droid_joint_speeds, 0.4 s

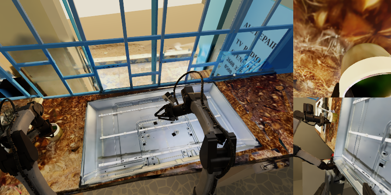R joints 1 110 97 -70 -64 -5, 375 -151 226, 4 90 -44, 21 -44 -88, 47. L joints 23 125 104 -70 0 -97, 384 472 61, -2 -1 -100, 87 50 -3, 8. Camera -43 -66 890, 64 -4 -77, -6 -100 0

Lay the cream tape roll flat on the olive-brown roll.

[0.00, 0.00, 0.00, 0.00, 0.00, 0.00, 0.49, 0.00, -0.01, -0.01, 0.00, 0.00, 0.00, 1.00]
